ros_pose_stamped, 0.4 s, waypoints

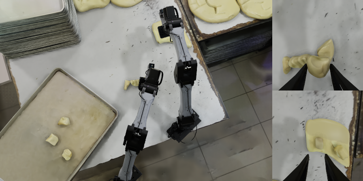R 444 -511 102, 26 -14 -96, -45 -89 1, 42. L 308 -242 50, 33 -23 -92, -77 -63 -12, 57. Camera 96 46 1459, 15 -15 -98, -68 -73 0
right_pose: {position: {x: 0.4444, y: -0.5112, z: 0.1015}, orientation: {x: 0.963, y: -0.227, z: 0.144, w: 0.038}}
right_gripper: {position: 0.0419}
left_pose: {position: {x: 0.3082, y: -0.2415, z: 0.0495}, orientation: {x: 0.881, y: -0.428, z: 0.200, w: 0.032}}
left_gripper: {position: 0.0570}

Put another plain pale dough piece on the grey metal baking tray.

right_pose: {position: {x: 0.4443, y: -0.5111, z: 0.1016}, orientation: {x: 0.963, y: -0.227, z: 0.144, w: 0.038}}
right_gripper: {position: 0.0428}
left_pose: {position: {x: 0.3084, y: -0.2422, z: 0.0484}, orientation: {x: 0.881, y: -0.428, z: 0.199, w: 0.033}}
left_gripper: {position: 0.0573}
